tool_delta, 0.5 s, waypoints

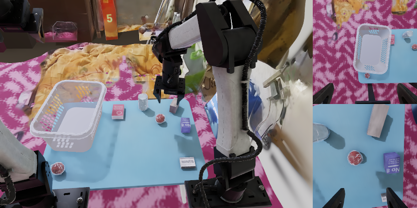R 68 539 613, 3 100 4, 99 -2 -14, 61. L -317 252 500, -3 89 45, 100 0 6, 94. Camera 666, 3 67 74, 100 -4 0

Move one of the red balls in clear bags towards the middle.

R506476548500493504501
